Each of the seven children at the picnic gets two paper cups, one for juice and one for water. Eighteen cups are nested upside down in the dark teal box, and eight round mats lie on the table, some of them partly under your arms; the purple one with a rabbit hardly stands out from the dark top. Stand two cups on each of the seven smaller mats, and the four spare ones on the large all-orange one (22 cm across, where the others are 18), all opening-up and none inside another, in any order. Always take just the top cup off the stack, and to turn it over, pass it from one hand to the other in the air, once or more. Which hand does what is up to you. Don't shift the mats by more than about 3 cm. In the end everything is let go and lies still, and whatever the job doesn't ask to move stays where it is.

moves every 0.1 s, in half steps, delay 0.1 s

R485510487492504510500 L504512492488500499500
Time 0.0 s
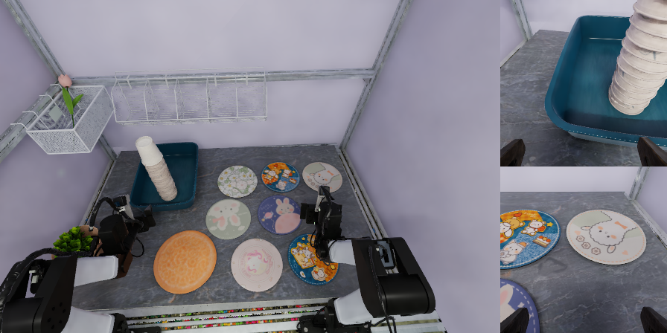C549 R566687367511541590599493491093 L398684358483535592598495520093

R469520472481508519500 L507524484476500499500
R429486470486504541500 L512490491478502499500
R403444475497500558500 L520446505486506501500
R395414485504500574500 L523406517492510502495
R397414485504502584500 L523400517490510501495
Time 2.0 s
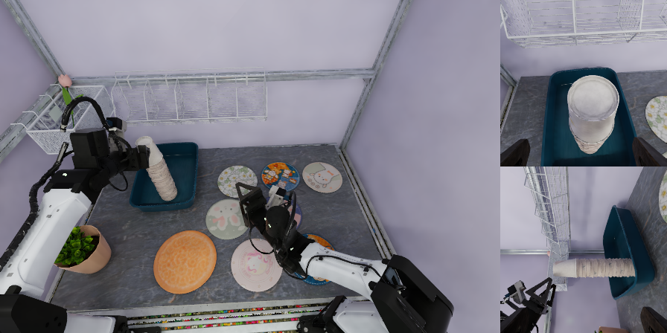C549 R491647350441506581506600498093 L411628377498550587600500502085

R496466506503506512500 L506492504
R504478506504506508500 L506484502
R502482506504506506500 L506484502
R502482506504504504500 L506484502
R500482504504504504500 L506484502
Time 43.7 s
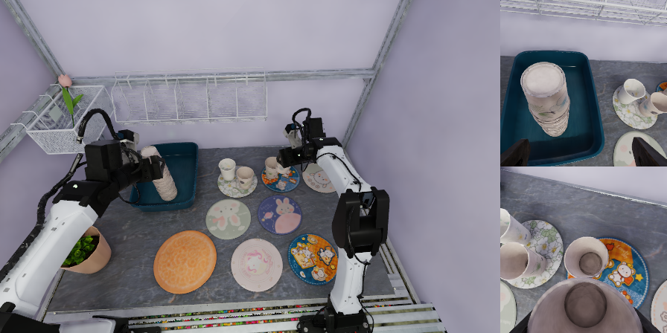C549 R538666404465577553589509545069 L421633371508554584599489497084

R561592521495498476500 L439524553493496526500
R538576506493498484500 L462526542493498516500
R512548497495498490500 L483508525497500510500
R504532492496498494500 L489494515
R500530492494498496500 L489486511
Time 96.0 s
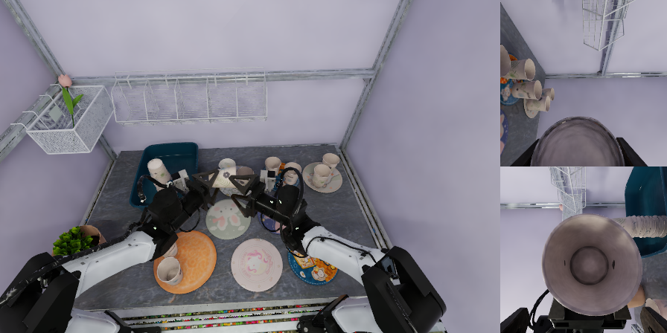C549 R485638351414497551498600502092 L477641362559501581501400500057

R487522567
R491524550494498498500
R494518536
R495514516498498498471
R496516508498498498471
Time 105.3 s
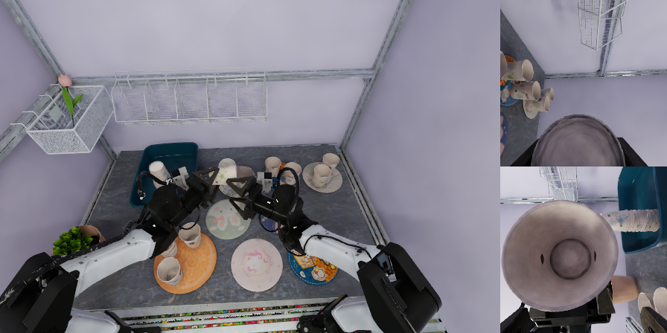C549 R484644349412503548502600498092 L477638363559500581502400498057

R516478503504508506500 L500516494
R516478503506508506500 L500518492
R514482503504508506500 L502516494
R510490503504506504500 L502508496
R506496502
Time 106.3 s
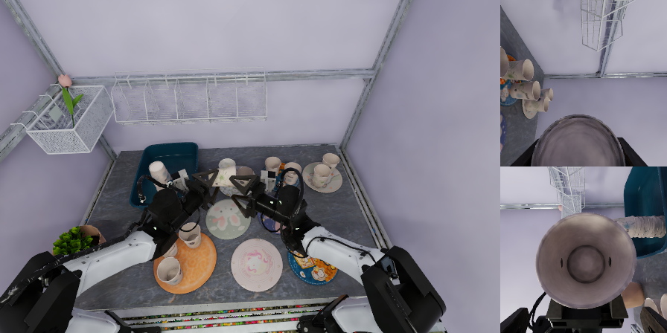C549 R486641349414499551499600500092 L476640362559500581500400500057

R489498519500498498500
R480494541500496498500
R477492561
R478498571
R483504553498496498500
R486506535498496498500
R487506515498494498472
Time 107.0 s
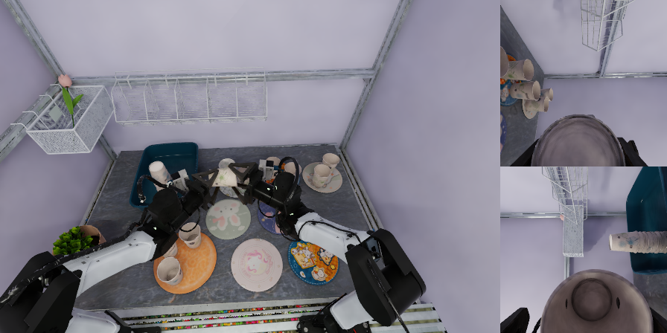C549 R485639361415498553498600501092 L476640362559500581500400500057

R488504507498494498471
R488504505498494498485
R488498505500494498495 L500506500
R488498505500494498495 L500506500
R488498505500494498495 L500506500
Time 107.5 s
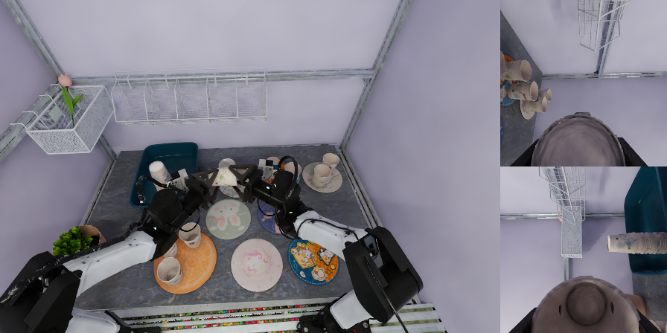C549 R484640362415499553499600499070 L476640362558498581499400499057

R490502499500496498505 L500508498498502504528
R492504494 L504508494498506504528
R496504492 L495518484495512510517
R498506494 L483522475495514512500
R487528475505494486500 L439532471495510526500
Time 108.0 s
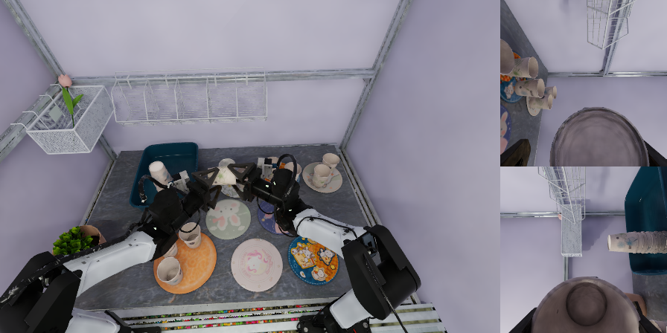C549 R484640362414500551500600499070 L476643361560503580502400502084

R476544457511492475500 L399544473494506540500
R466556428524480455500 L387540486495502558500
R461560408533470442500 L398528497499504568500
R467554404542464432500 L420512500502510574500
R471552406548460428500 L423496508506512576500
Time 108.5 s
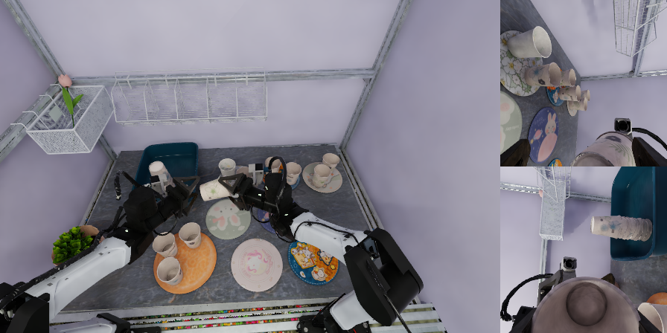C549 R478647353410513542519598510070 L457650359557524579530405507084

R472548412550456424500 L421490512508510579500
R472548414552454425500 L419492512506510580500
R476552417552454423500 L417494512506510582500
R482558419552456423500 L413496516504508584500
R486564425552458421500 L411504521504504584500
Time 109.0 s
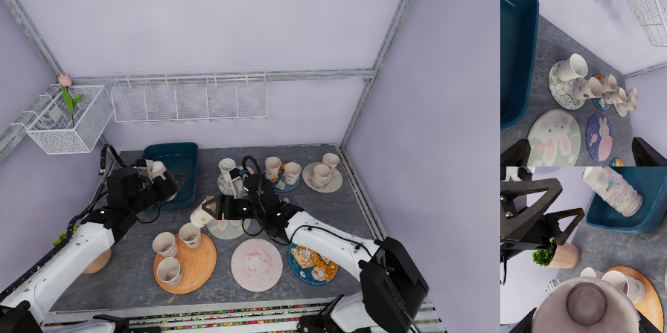C549 R469652336412542523547571552070 L441649363543547577573432502084

R489572433552458419500 L407508525502502586500
R491584441552458417500 L404506529504502586500
R495594446550460416500 L404498533506502586500
R483588449550464424500 L412494542508502581500
R468576450549466436500 L419490548510502573500
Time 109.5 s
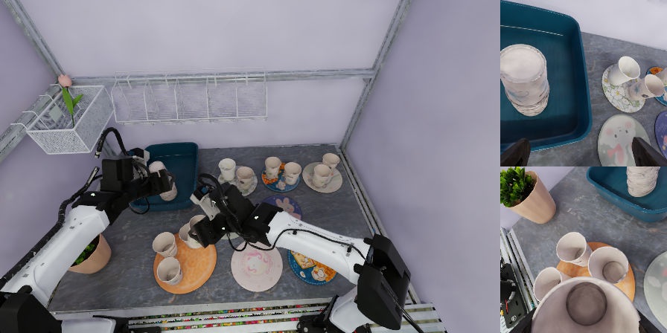C549 R462659324427566519550532580070 L428652367521562576595470498084

R470590450537470450500 L421504558507498556500
R480608451526478457500 L421516562506496540500
R504606468514488467500 L439516557505494526500
R519596481507494474500 L459504550507496516500
R522564493505500482500 L478478539514496509500
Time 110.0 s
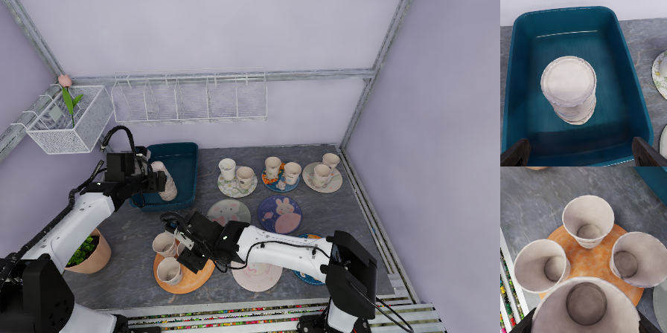C549 R456675314443580519538505592070 L416662375503570571600498497084

R516538499505500490500 L484462531516496505500
R510524499504500492500 L485458525518496503500
R510524497502500492500 L485460523516496503500
R512526495502500492500 L485462523514496503500
R512526495502500492500 L485464521514494503500
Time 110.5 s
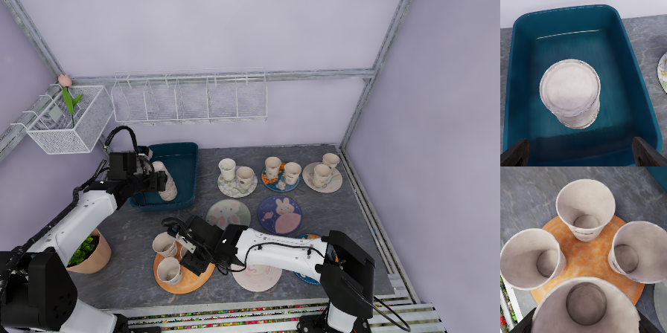C549 R456677315444580521539503592070 L415662377503569573600500496084

R510524495500500492500 L487468519512496503500
R506514494 L491480512508496502500
R504508496 L496492506
R504504498 L498496502
R504504498
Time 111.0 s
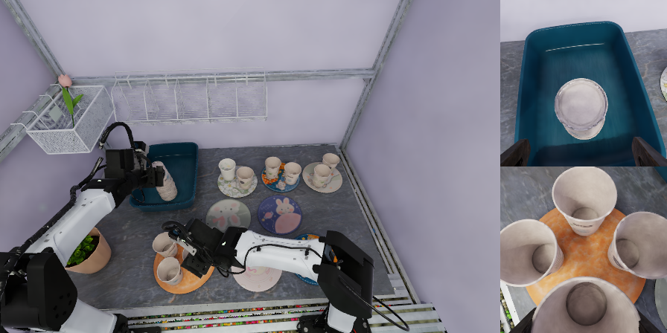C549 R457680314446582521539501592070 L414658379500565576600501498084

R504502498
hold
hold
L502504498
hold
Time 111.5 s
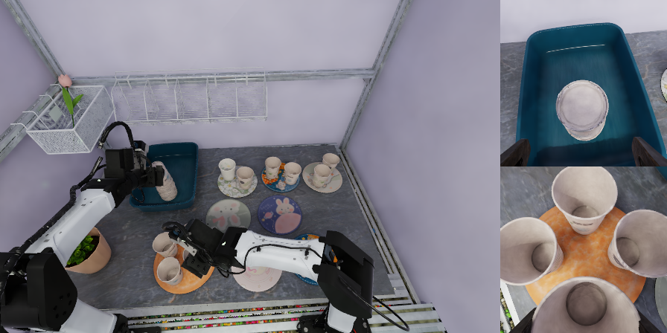C549 R458680314447582521539501592070 L413657379500564577600501499084

hold
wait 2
R492506502502500502500 L503514522502500498500
R484516505502500504500 L504522544
R484526505 L505538560
R484532505 L505542562
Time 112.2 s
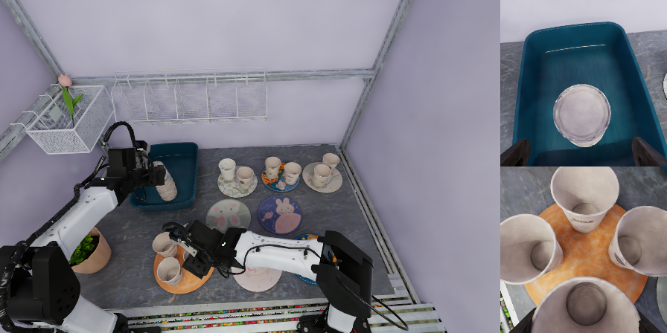C549 R457682314447582521539501592070 L413661384500565576600501499084

R486528503 L506532548502500498500
R486520503502500504500 L504518538
R486512503 L505498524506500498466
R488506503 L503492514506500498466
R496508502500500502518 L504490504504500498482
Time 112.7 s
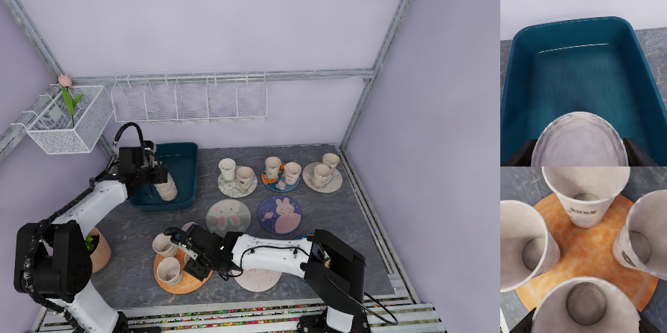C549 R457688314448583520538501592070 L414667390500566575600501499058

R500508500500500498518 L504492498502500498494
R506496494496500494512 L504490496500500500494
R514486491494500492500 L504490492498500500494
R494430494494502506500 L503478490496500500504
R466372500493502524500 L501468488494500500500
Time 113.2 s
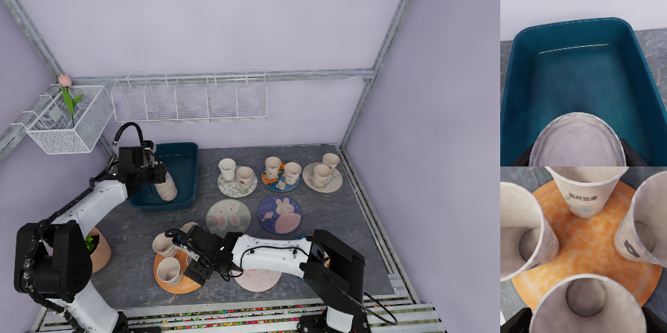C549 R460689313452586519538501592087 L413667390500566575600501499058

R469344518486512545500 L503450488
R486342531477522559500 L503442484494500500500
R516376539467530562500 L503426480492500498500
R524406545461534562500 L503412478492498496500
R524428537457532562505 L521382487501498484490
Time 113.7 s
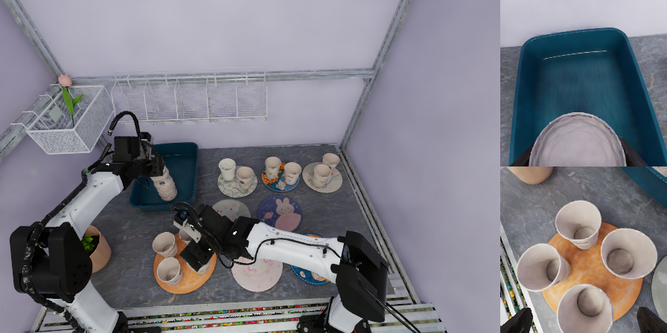C549 R460668319434573518548523585087 L413654391500567574600501499058

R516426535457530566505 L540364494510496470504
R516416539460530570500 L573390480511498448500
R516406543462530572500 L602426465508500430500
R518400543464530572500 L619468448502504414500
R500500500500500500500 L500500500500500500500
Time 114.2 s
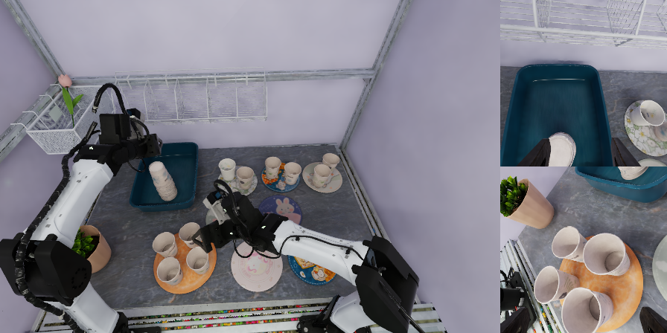C549 R467664326420557519554555564092 L422634391511559580598479501050

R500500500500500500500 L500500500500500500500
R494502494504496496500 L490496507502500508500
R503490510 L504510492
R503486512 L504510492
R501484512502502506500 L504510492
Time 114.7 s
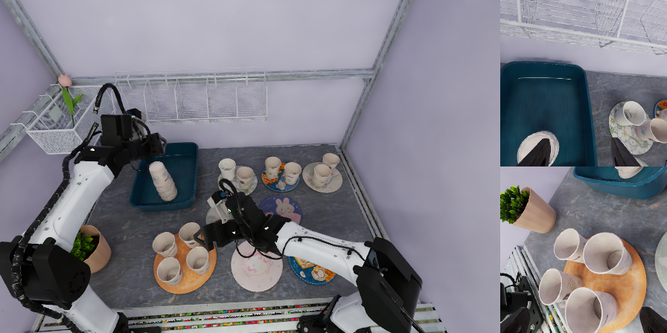C549 R467666325419556518554558561092 L424633391514557581597475501050

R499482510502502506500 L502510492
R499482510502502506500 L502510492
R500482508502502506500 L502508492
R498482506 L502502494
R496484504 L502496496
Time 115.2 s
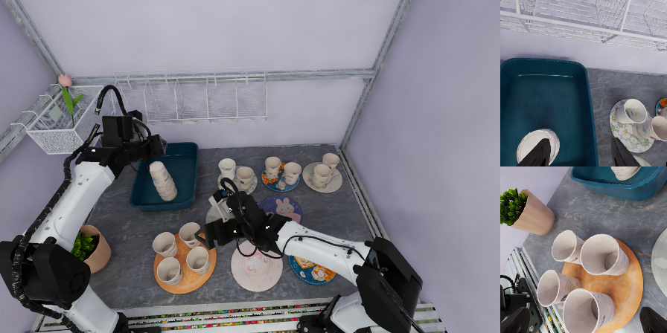C549 R468665327419556519555558560092 L424635390514559580597475501050

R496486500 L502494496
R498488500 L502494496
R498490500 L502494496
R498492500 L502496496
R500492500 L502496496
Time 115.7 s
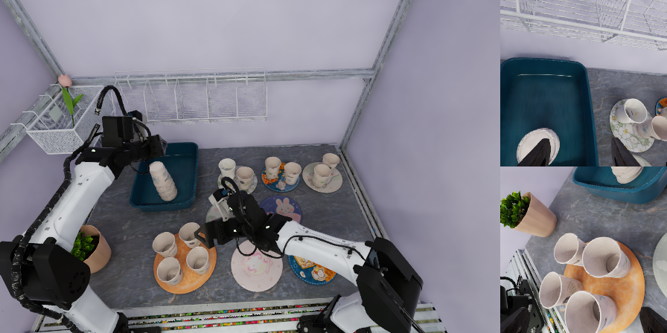C549 R467664327418555519554559560092 L424634390514558580597475501050

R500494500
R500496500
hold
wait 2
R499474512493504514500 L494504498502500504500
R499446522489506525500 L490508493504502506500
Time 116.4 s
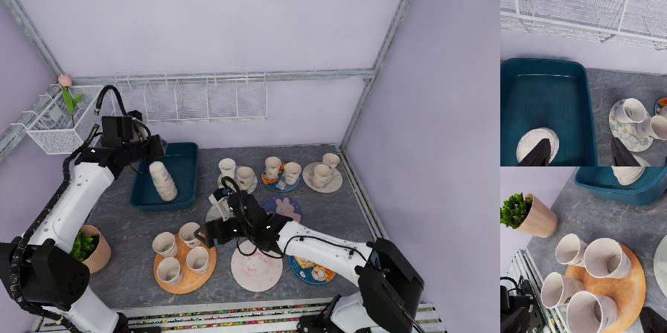C549 R468664327418554519553560560092 L425634389514558580597475501050

R512430539478518543500 L481520479501502514520
R524420547473526555500 L471526473503502520520
R536428548465532562500 L466528468503502524524
R542444544459534564500 L461530470505502528515
R542450542457534566500 L457532476504502530508
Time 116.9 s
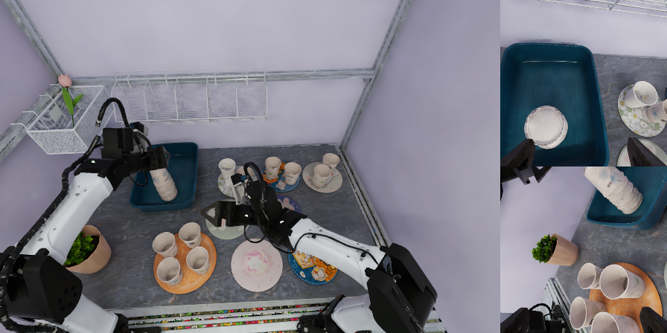C549 R473652336410533528542580542092 L423642382512563577598481500080

R542446544456534568500 L455534480506502530500
R544448544458534568500 L459540488505502528500
R544452544459534566500 L460542494505502524500
R542464538463528554500 L466544508503500518500
R540472536470526543500 L469546518503500512500
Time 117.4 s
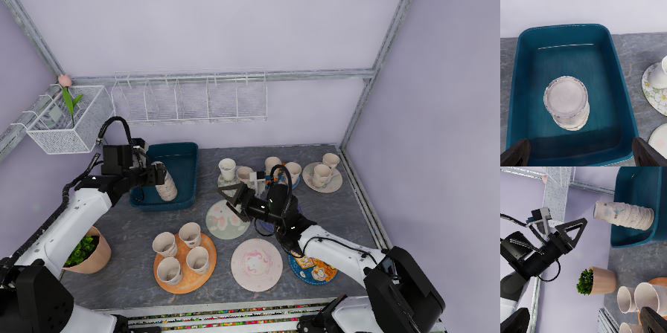C549 R481643345410506544511599509092 L417654375504567574600496498084

R534476536480520529500 L477532525504498508500
R530478534489516519500 L483526527504498506500
R523488523493512510500 L487520525502500506500
R513496515496508506500 L489520521
R506498506498506502500 L487520517
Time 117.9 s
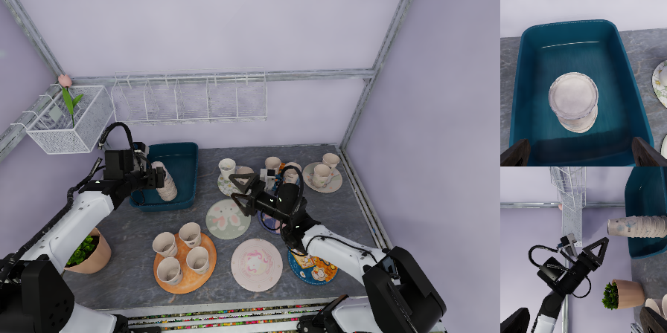C549 R486639350414499551499600500092 L416657377503565576600498498084

R504500506 L487518515
R504500506 L489518513
R504500506 L487518513
R504502506 L489516511
R502502504 L492508508
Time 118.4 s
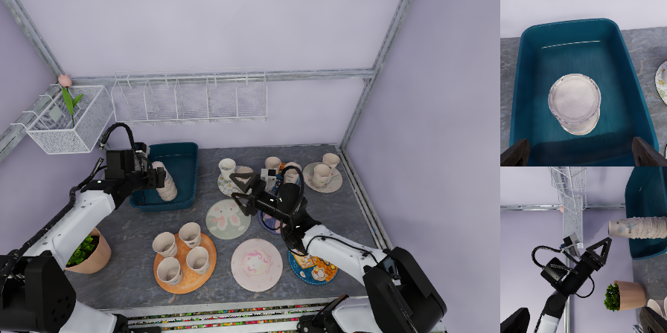C549 R486639350414499552498600499092 L415658378502566575600499498084

L496500504
hold
hold
hold
hold
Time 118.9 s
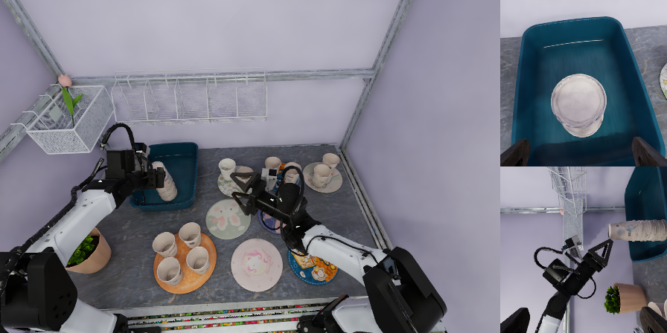C549 R486639351415499553498600499092 L414659378501566575600500498084

L501508522504498500500
L502520546
L503536560
L505540564
R498502498 L505522550504500498500
L506504540506500498500
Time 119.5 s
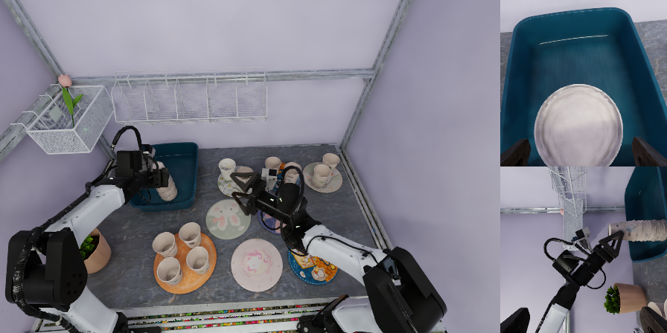C549 R486639351415499553498600499092 L414669386500568573600501499084

R500504498 L507486528508500498466
R500504498 L507480518508500498466
R500504498502498500500 L506482508504500498482
R500506498 L506482502502500498491
R500508496 L506482498500500498491
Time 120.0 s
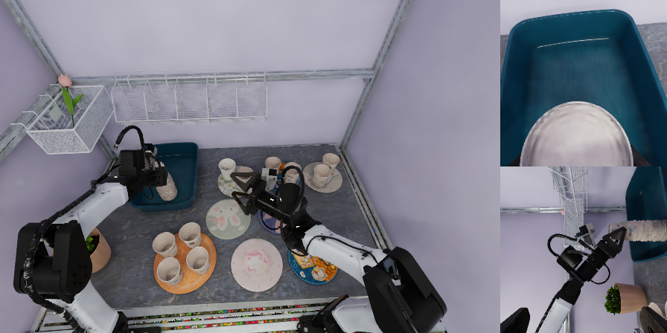C549 R486638351415498553498600501092 L414670389500567574600501499060

R498512494 L506480496498500498491
R498514496 L506470494
R498510498 L506460492496500498490
R498506498 L507444490494500498490
R498506498 L507432486494500498490
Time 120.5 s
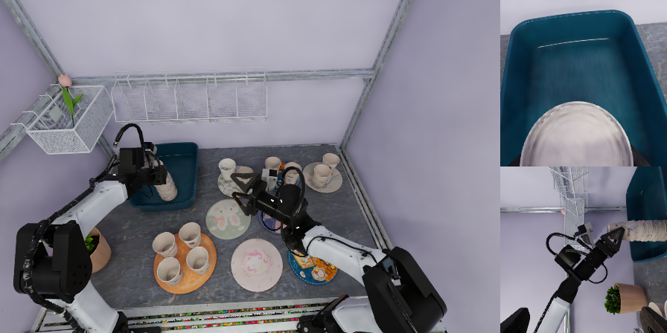C549 R487639351415498553498600500092 L414668389500568573600501499060

R498508500 L505414484494500496490
R498506500 L507406480492498496490
R498506500 L523374487501498482490
R498506498498498498500 L540352494512496471490
R498504498 L575376482513496449490
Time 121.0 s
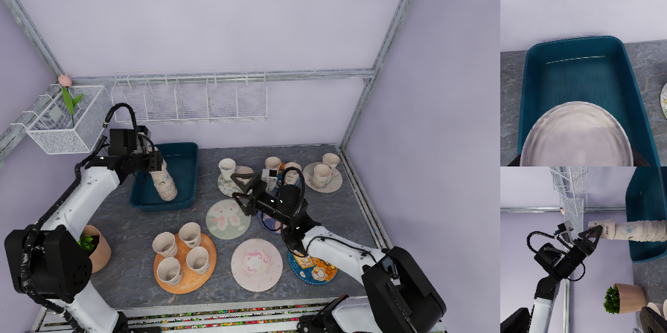C549 R487640351415498553498600501092 L414649391501566575600499500060

R498504498 L604410465510500428490
R500504498 L623448446504504412490
R500504498 L625460442505504404490
R500506498 L619460444509502398490
R500504498 L617452452513500397490
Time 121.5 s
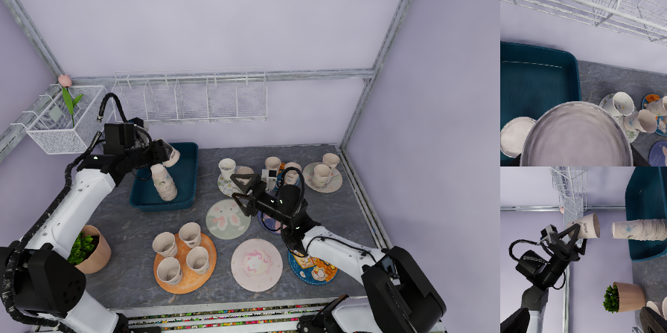C549 R486640350415498552498600500092 L430638385523557578591460502060

R500504498500498500500 L616446454515500393490
L614436456519502393490
L609434453522502391490
L605432451522502391490
R498498500 L599442447519500395490
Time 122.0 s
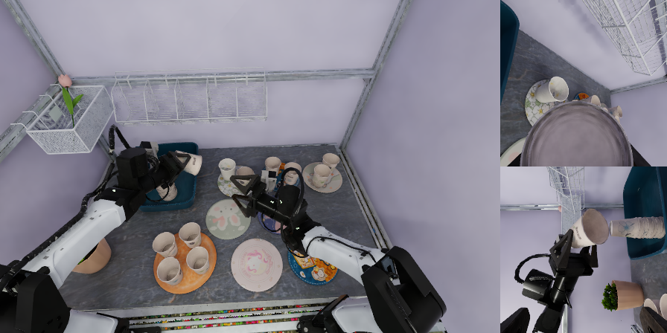C549 R486641350414499551499600500092 L452641375549530582548413503060

R500500500 L595450447517500401490
L597470443512500419490
R500500500 L599484443507502434490
L580486456504504456490
L558490471502502470490
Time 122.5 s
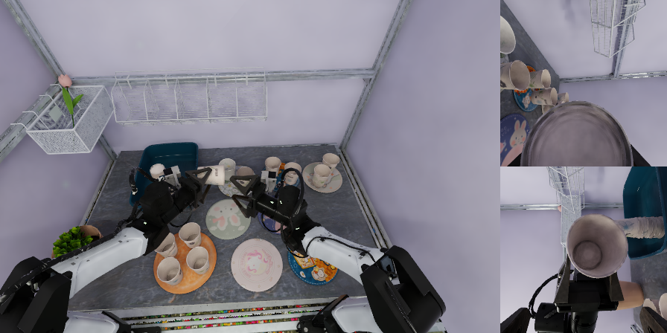C549 R486641350414499551499600500092 L474644362560506579508400501060

L527482487503500480490
L508482494503498486490
L504492496500498492490
L506498494
L506502492
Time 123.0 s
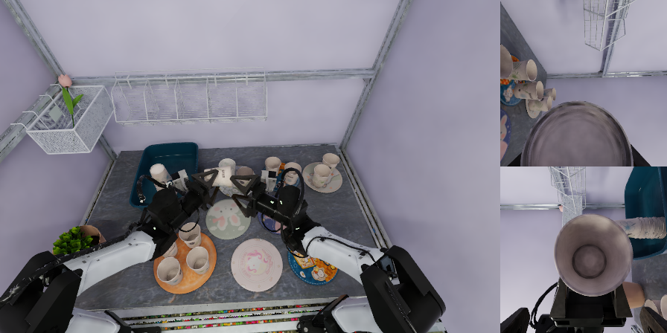C549 R486641350414498551498600500092 L476642362559501581502400500060

L508502492
L506502492
L504500496
hold
hold
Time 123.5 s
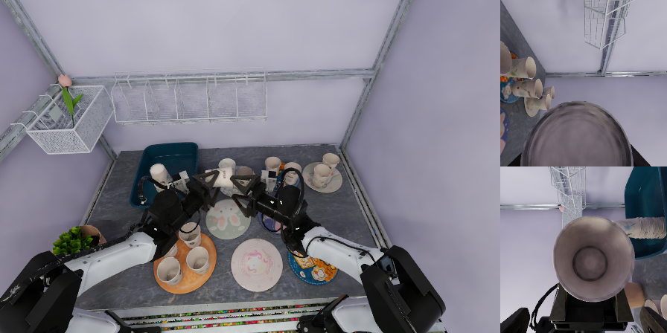C549 R486641350414498551498600500092 L477642361559500580500400500060

hold
R481504521
R460506542
R457502560
R465482564504500502500
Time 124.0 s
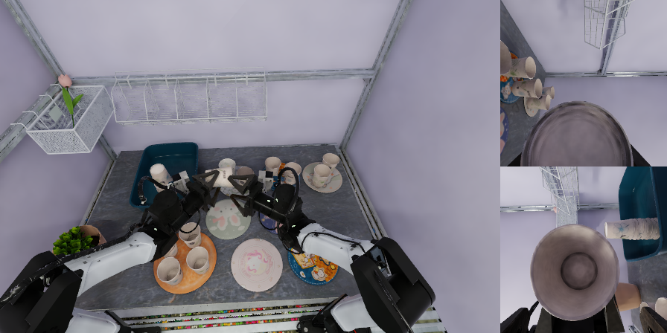C549 R482646355414503551501600496092 L477642361559500580500400500060

R483468551508502504500
R492470540508502502500
R501478524506502502472
R501480516504500502472
R499482510504500502485 L502496498
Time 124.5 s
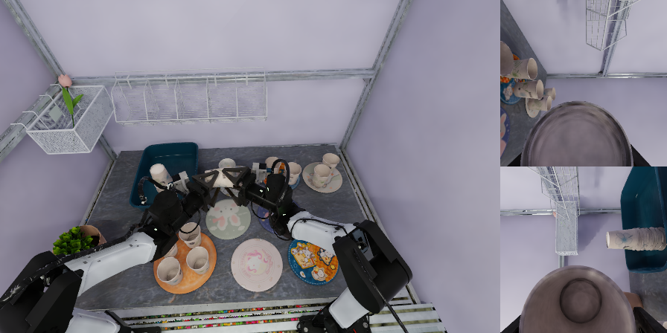C549 R479644361414500551500600499074 L476643362559501581500400501060

R502488508502500500495 L502492498
R502488508502500500495 L502494498
R502488508502500500495 L502492498
R502492504500500502505 L502494496502504500525
R502496500 L504496494502508500525
L493514484498512508517
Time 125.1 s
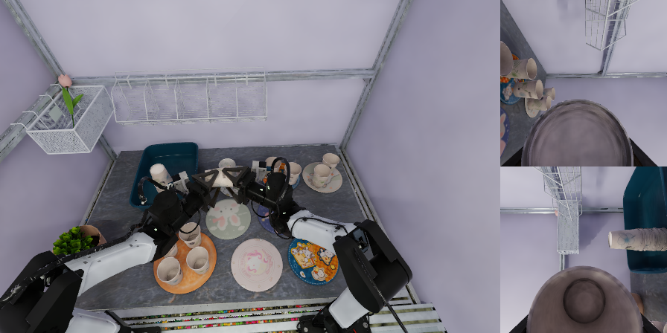C549 R480643361414500551500600500069 L477642361559500580500400501075

R498498496 L477532475493512516500
R492536494503494482500 L427552474492506536500
R485576489506488460500 L383562480491500552500
R484592493515480439500 L372554493494498570500
R486590495522474425500 L386550500494502582500
